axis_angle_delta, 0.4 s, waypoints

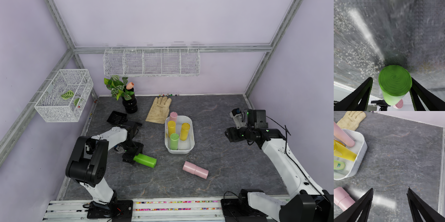R 306 -285 184, 59 15 -80, 26 -97 1, 62. L 238 209 26, -12 -21 -97, 94 -34 -4, 71. Camera -124 51 872, 64 -1 -77, -1 -100 0

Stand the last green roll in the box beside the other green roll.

right position: 0.0 0.0 0.0; gripper: 6.3
left position: 0.6 -0.4 -0.5; rotation: -0.32 -0.95 0.00 1.7; gripper: 7.3
